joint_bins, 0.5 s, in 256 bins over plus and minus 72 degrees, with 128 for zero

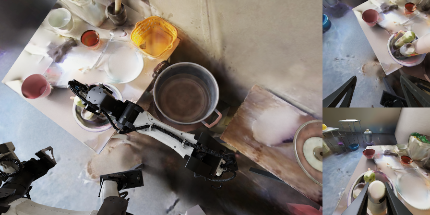R joints 52 113 97 -3 -1 -1, 371 250 271, 57 75 -34, 80 -60 1, 33. L joints 68 66 78 -73 29 40, 165 429 279, 60 21 -77, 35 -94 1, 94. Camera 131 -33 826, 23 1 -97, -16 -99 -5

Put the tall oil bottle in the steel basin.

128 128 128 128 128 128 0 128 128 128 128 128 128 255
